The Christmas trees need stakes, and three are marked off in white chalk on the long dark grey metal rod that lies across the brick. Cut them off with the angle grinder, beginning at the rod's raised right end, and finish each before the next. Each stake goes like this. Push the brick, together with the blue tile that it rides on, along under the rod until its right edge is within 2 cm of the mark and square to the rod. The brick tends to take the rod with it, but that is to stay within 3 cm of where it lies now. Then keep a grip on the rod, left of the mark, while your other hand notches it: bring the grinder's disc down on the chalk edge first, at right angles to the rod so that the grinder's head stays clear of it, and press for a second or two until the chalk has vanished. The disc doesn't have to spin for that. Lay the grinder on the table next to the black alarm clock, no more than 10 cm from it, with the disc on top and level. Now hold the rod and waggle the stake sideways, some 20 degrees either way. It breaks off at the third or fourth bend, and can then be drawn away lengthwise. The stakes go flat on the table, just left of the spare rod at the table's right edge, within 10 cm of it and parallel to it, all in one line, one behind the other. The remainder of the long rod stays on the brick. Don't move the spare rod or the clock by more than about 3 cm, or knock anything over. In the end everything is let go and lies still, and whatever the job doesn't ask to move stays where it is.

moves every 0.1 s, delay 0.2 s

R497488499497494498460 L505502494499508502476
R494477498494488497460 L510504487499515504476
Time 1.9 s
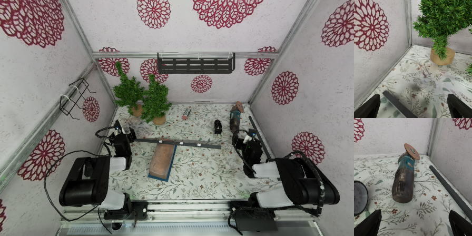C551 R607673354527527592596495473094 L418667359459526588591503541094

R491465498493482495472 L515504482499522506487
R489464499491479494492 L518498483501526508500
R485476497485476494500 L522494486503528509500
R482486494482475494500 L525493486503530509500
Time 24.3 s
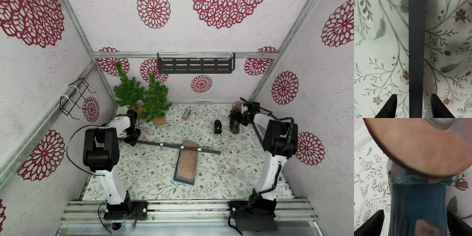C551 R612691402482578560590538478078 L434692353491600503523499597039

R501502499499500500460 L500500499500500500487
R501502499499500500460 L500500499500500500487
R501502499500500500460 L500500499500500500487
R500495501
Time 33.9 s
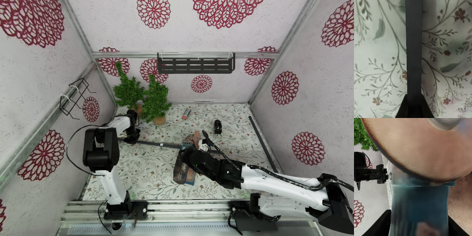C551 R512653313449562559564574478067 L434692353491600503523499597014

R493492502502500505490
R493492502502500505490
R493492502502500505490
R493492502502500505490
R493492502502500505490
R495492500504499512490
R497492497506498518490
R499493494507497524490
R502489491507496527490
R499481491508495531490
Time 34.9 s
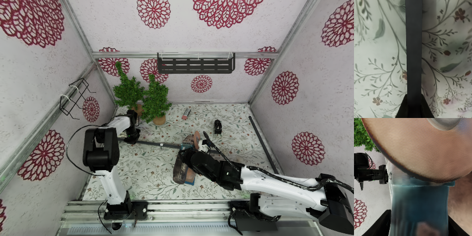C551 R512655313446558561560577479067 L434692353491600503523499597014

R494472491509494535490
R489471493508494531490
R488477494506494525490
R488485494503494519490
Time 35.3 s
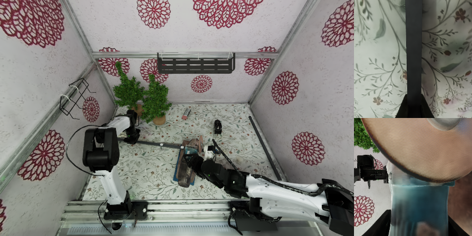C551 R517659312439547564549586484067 L434692352491600503523499597014

R490491493502494515490
R490492493502494513490
R490492493501494511490
R490492493501494510490
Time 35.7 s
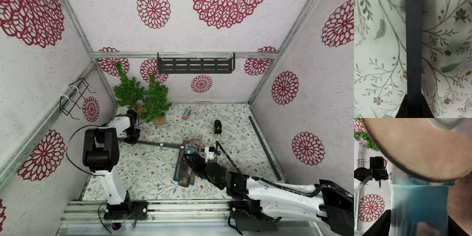C551 R516658312435538565540591487067 L434692352491600503523499597014

R491492493500494509490
R491492493500494509490
R491492493500494509490
R491491493500494509490
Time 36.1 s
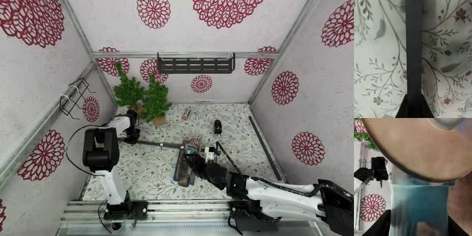C551 R516658312434537566539591488067 L434692352491600503523499597014

R490490493500494509490
R490490494500494508490
R491489495500495508490
R491489495500495508490
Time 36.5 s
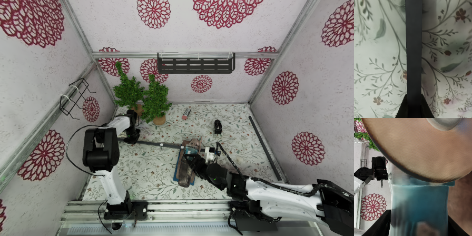C551 R516659312434536566538592488067 L434692352491600503523499597014

R492489496500496508490
R492489497500497507490
R493489498501498507490
R495489500501499506490
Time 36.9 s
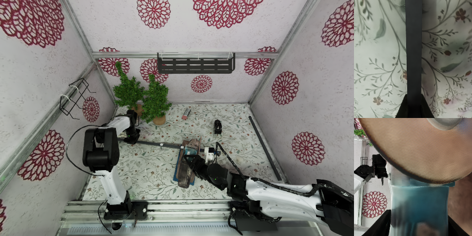C551 R516659311431535563537592489067 L434692352491600503523499597014

R496489501501500506490
R495476503502501505490
R494464505502501505490
R495457513502501505490
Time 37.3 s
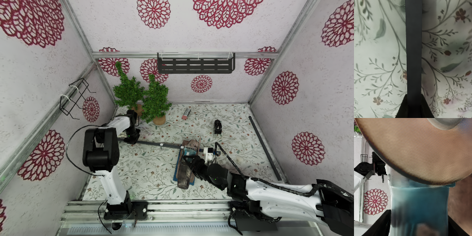C551 R515659310429535562537592489067 L434692352491600503523499597014

R497451520503501506490
R497452519505502507490
R498454517508503508490
R498456514510504508490
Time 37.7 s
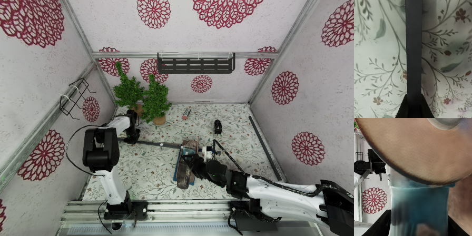C551 R514658310428541557539591484067 L434692352491600503523499597014

R498456514511504508490
R498456514511504508490
R498456514511504508490
R498457514511504508490
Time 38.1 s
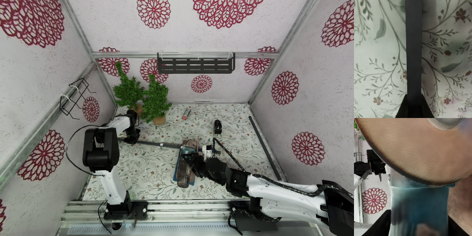C551 R514657311428542556539590482067 L434692352491600503523499597014

R498458513511504509490
R496461511511504509490
R496468509509503509490
R496477506507502508490
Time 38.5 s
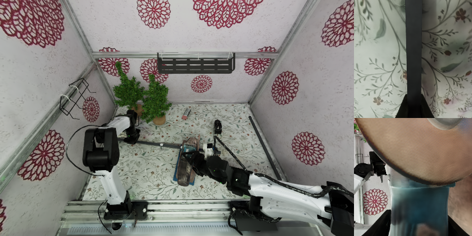C551 R514654312429541558539591484067 L434692352491600503523499597014

R495483503505501507490
R494486502504500507490
R494486502503500507490
R494486502503499507490
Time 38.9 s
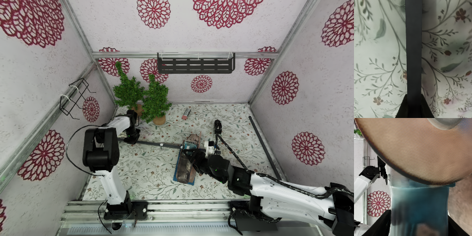C551 R515650314430538561538592487067 L434692352491600503523499597014

R494486501503499508490
R493485501503499508490
R493485501503499508490
R493485502503499508490
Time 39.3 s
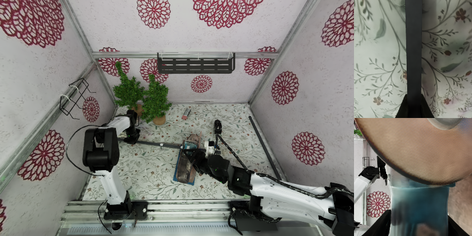C551 R515651314431538561538591487067 L434692352491600503523499597014

R494485502503499508490
R493484501503499508490
R498490513503498500490
R503495526503498493490
R508497538503498486490
R508495545504497483490
R506490544504495484490
R504487541505493486490
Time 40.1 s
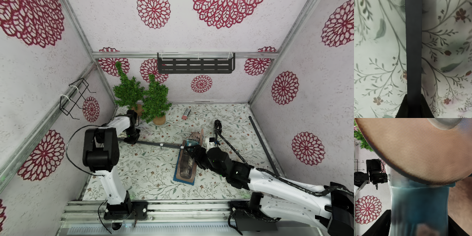C551 R519654321437549561550585483067 L434692352491600503523499597014

R503488539504492488490
R505491539504492487490
R506493541503492485490
R505494535502492486490
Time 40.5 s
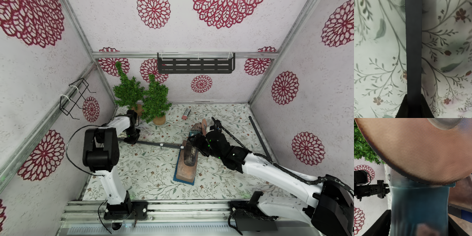C551 R525654335446560560564575483067 L434692352491600503523499597014

R506494536502493486490
R507495536502493485490
R505496530501493487490
R508497533501494486490
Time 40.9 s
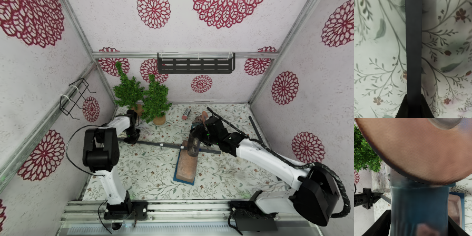C551 R529655347456569557577562484067 L434692352491600503523499597014

R511498534500495484490
R510499530500496485490
R514501533500496484490
R518503534500497482490
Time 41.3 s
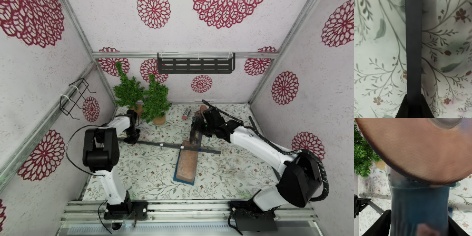C551 R532655358464575555586550487067 L434692352491600503523499597014

R517504530499498483490
R519510532499498481490
R521515531498499478490
R517513521498499482490
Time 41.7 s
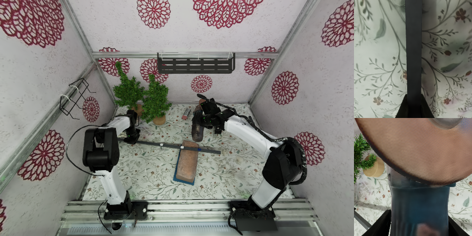C551 R535656369474580554593537490067 L434692352491600503523499597014

R518519519498499480490
R521524517497500478490
R520531518497500476490
R521538519498501475490
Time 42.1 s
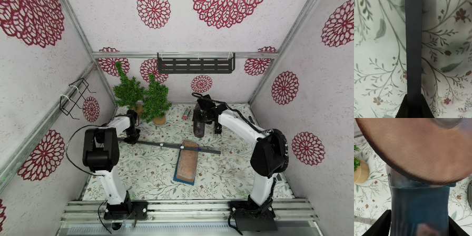C551 R538661378486584553598521493067 L434692352491600503523499597014

R521535512498502478490
R521536509498502477490
R520534510499503477490
R519527511501503478490
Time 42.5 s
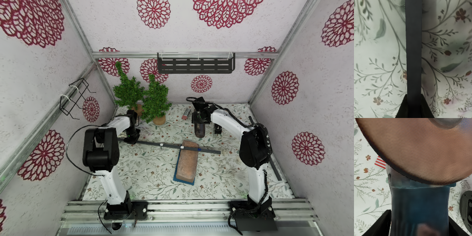C551 R541673384500587550600502496067 L434692352491600503523499597014

R517524507502503482490
R515520502502503486490
R514517499502504488490
R515517498502505489490
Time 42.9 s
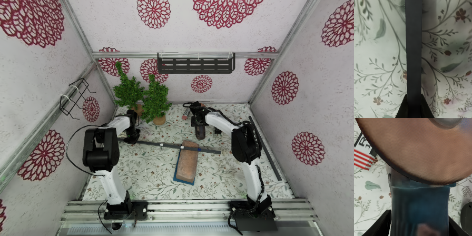C551 R543684387510587548599490498067 L434692352491600503523499597014

R517517495501505489490
R518520491499505489490
R519522489498505488490
R519523488497505488490
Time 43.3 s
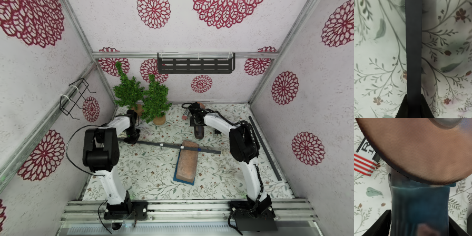C551 R541686390510585552599490499067 L434692352491600503523499597014

R519523488497505489490
R516519488497505489490
R513515488498505489490
R513512489498506489490
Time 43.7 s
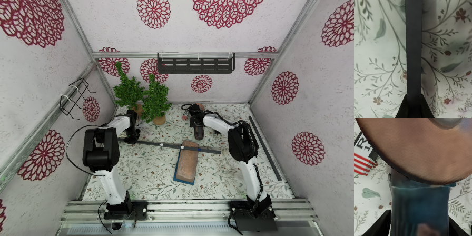C551 R541689390510585552599489499067 L434692352491600503523499597014

R513509489499506490490
R514507490499506491490
R515507491498506491490
R516507491498506491490
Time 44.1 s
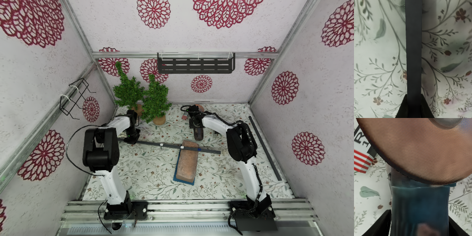C551 R540691390511585551599487499067 L434692352491600503523499597014

R516507491498506491490
R516507491498506491490
R515507491498505492490
R514507492497503492490
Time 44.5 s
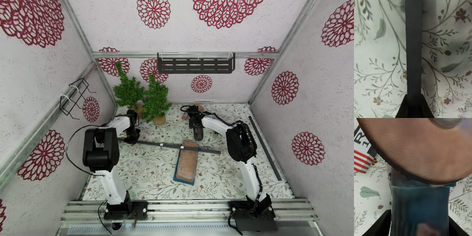C551 R540691389513584552599486498067 L434692352491600503523499597014

R513507492497502493490
R511507493497501494490
R508506494497500496490
R506504496498500498490
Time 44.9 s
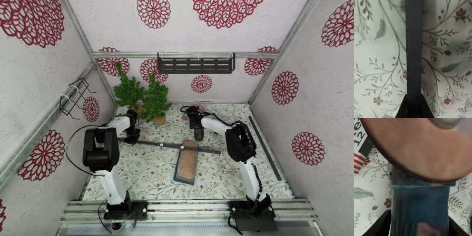C551 R542691389518584552598482495067 L434692352491600503523499597014

R503503497
R503503498
R503503498
R502503498
R501503497
R501503497
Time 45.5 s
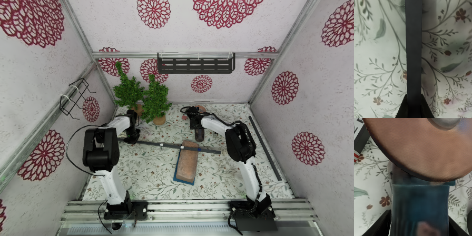C551 R543692388520584551598480494067 L434692352491600503523499597014

R501503497
R500503497
R500503497
R500503497
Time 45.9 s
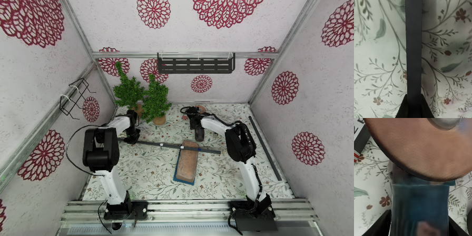C551 R543692388520583551598480494067 L434692352491600503523499597014

R500503497
R498503497
R497503497
R497503497498500500522
R498503497498500500522
R499503498498500500520
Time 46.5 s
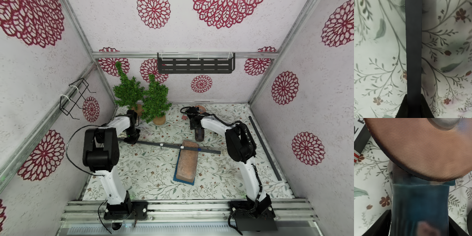C551 R543692388520583552598480494067 L434692352491600503523499597014

R496511492493498502500
R495520488490497502500
R495524486488497502500
R494517479488497502500
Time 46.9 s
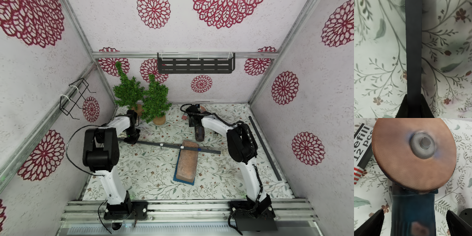C551 R544686391523578558597479490087 L434692352491600503523499597014

R492509474488498501500
R491489467491498501500
R487468461493499501500
R490457461495491503460
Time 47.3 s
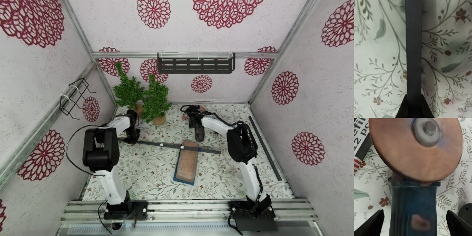C551 R544688388523582553597478493087 L434692352491600503523499597014

R497456462496484504460
R505466465495478504477
R505476467493474503500
R503482471493472504500
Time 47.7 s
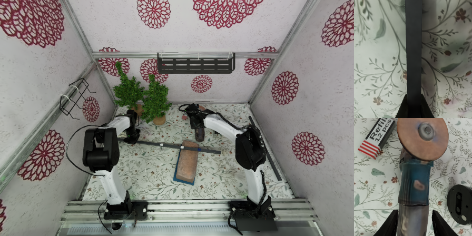C551 R541673377517583553598479502048 L434692352491600503523499597014

R502482471493470504500
R500484468494469504500
R499484467495469505500
R499490464494468505500
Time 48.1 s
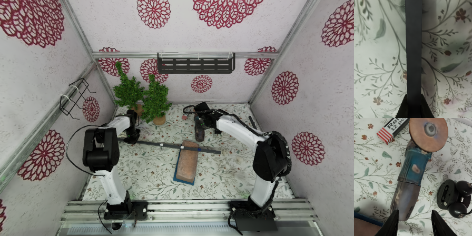C551 R545664368502586551595482526047 L434692352491600503523499597014

R499494463494468505500
R500501460494468505500
R501505456493468505500
R501507453493467505500
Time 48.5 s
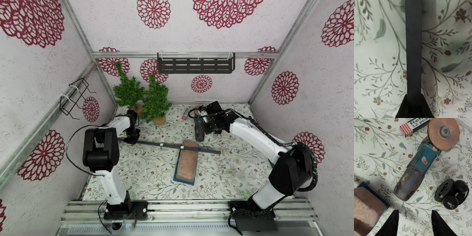C551 R547658359486587548585485551047 L434692352491600503523499597014

R501507451493467505500
R501508450493467505500
R501508449493467505500
R498508462494475505500
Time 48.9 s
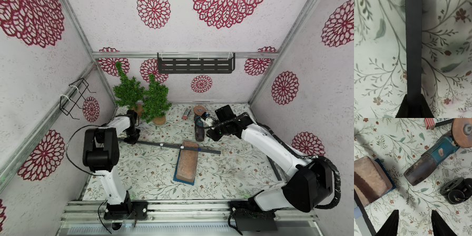C551 R551657348473588539568489572047 L434692352491600503523499597014

R498509463493477505500
R498509465493478505500
R499510464492479505500
R499508466493481505500
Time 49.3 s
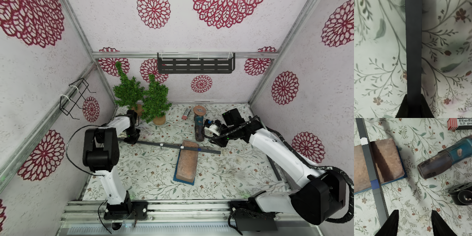C551 R553657339464588531550491586047 L434692352491600503523499597014

R497507469493483505500
R497507471493485505500
R497507474493487505500
R498508475493489505500
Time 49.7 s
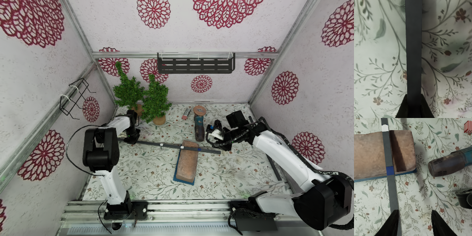C551 R554658333459588523537493593047 L434692352491600503523499597014

R498507476493490505500
R498507476493491505500
R497506478493492505500
R496506480493493505500
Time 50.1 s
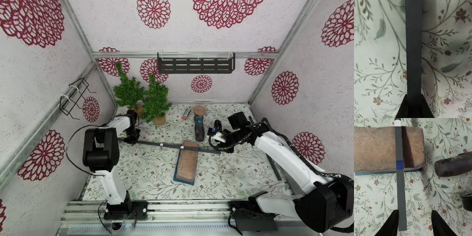C551 R555658329457588519529494596047 L434692352491600503523499597014

R495506483493495505500
R495506485493496505500
R495506486493497505500
R495506486493498505500
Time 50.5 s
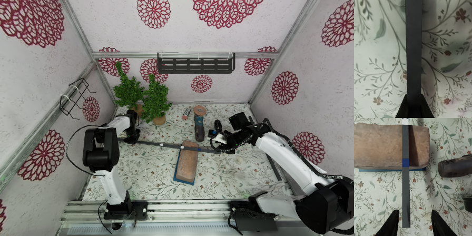C551 R555658328456588517525494597047 L434692352491600503523499597014

R495506487493498505500
R496505489494498504500
R497502493496499503500
R497501496
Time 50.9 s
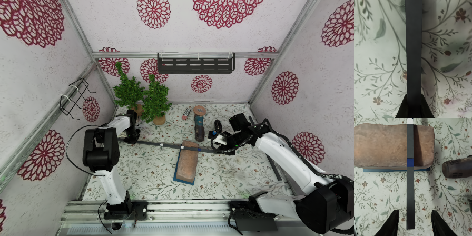C551 R555659326454588513524498597047 L434692352491600503523499597014

R498501498
hold
hold
hold
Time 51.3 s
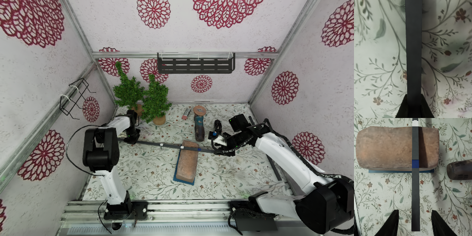C551 R554659324452587510523501597047 L434692352491600503523499597014

R492517503
R483534506
R482536508
R484527512
R490512516505502500500
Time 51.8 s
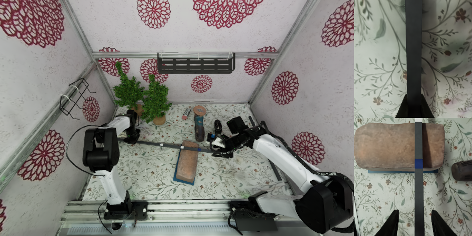C551 R552665323452587507522504597047 L434692352491600503523499597014

R494505515506502500500
R496504511504502499500
R498505508503502498500
R499504507
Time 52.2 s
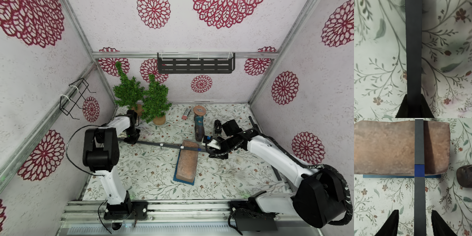C551 R549669324450586509522503597047 L434692352491600503523499597014

R500504506
R500504505501501498460
R500504504501500499460
R500503503501500499474
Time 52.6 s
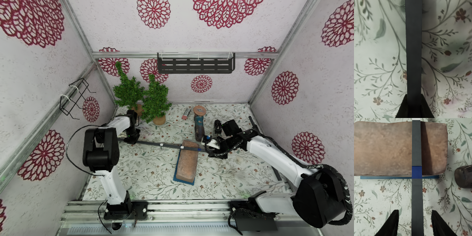C551 R549670325451587510523502597036 L434692352491600503523499597014

R500502502501500499487
R500502503501500499487
R500502503501500499487
R501502509498486500490
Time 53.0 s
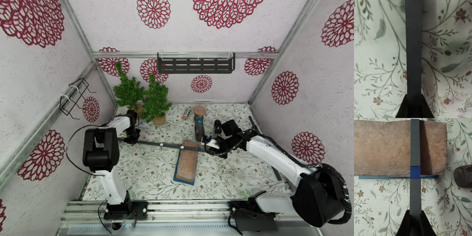C551 R549670326451587510523501597013 L434692352491600503523499597014

R501502516496471500490
R500501517494464501490
R499501514497462502490
R499499504501472502490 L502500500
R500499500502482502490 L502500501
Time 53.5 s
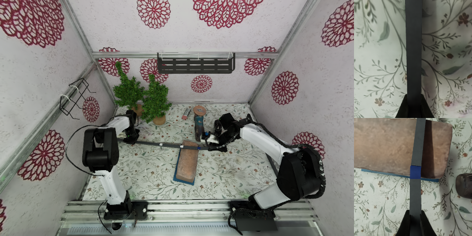C551 R549671331451587493503510600014 L433692352491600502521500598014

R501498493504498501490 L502500501
R501498488504510500490 L502500501
R500498481505525500490 L502500500
R499497478506537499490 L502500500
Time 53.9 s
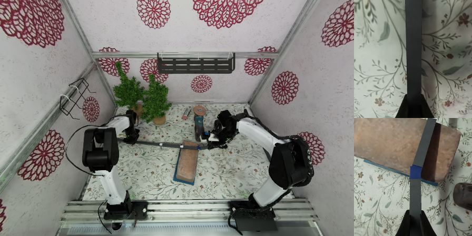C551 R549671333450586489491507599014 L433692352491600503521499598014

R497496478505545499490 L501500497
R495497479503550500490 L500500493496499501490
R494498482501547502490 L500500491495499501490
R493498485500543503490 L499500491496499501490
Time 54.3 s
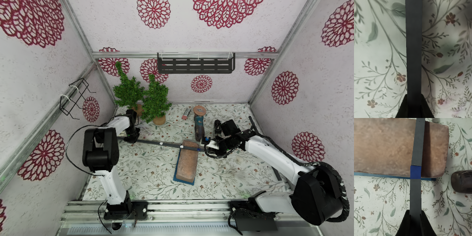C551 R548671326453587516521494598013 L433692355492599507523495597014

R496499490497531504490 L499500490496499501490
R498499495496519504490 L499500491497499500490
R502499501495502504490 L500500492497499500490
R506499506494489503490 L500500494
